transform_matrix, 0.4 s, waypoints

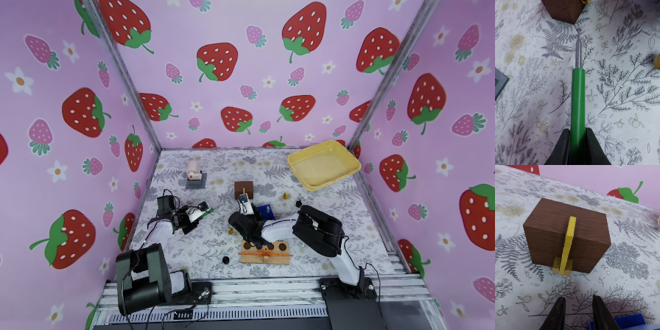R 339 54 49, 91 -1 -41, 9 -97 21, 26. L 282 277 67, 49 -45 -74, -84 -48 -26, 13. Camera -128 76 911, 64 -2 -77, -3 -100 0
right matrix: 0.396 0.086 0.914 0.339 0.230 -0.973 -0.009 0.054 0.889 0.214 -0.405 0.049; gripper: 0.026
left matrix: 0.239 -0.837 0.492 0.282 -0.753 -0.480 -0.450 0.277 0.613 -0.263 -0.745 0.067; gripper: 0.013

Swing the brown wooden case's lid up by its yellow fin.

right matrix: 0.285 0.016 0.958 0.353 0.028 -1.000 0.008 0.072 0.958 0.025 -0.286 0.094
left matrix: 0.277 -0.824 0.494 0.277 -0.758 -0.503 -0.414 0.282 0.590 -0.260 -0.764 0.061; gripper: 0.000
